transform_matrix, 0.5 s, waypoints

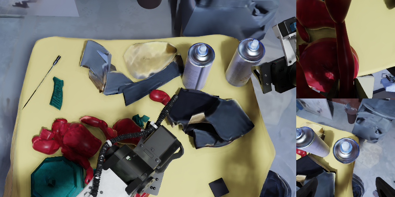R 499 -267 208, 62 31 -72, 43 -90 -2, 92. L 246 30 112, 15 -4 -99, -25 -97 0, 23. Camera 107 8 953, 36 1 -93, 3 -100 0
right matrix: 0.658 0.430 0.618 0.499 0.297 -0.902 0.312 -0.267 0.692 -0.022 -0.722 0.208; gripper: 0.092
left matrix: 0.956 -0.249 0.154 0.246 -0.247 -0.968 -0.036 0.030 0.158 -0.004 -0.987 0.112; gripper: 0.023

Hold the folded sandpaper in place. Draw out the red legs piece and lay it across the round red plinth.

right matrix: 0.664 0.434 0.609 0.499 0.312 -0.901 0.302 -0.267 0.679 -0.011 -0.734 0.203; gripper: 0.094
left matrix: 0.956 -0.249 0.154 0.246 -0.247 -0.968 -0.036 0.030 0.158 -0.003 -0.987 0.112; gripper: 0.008
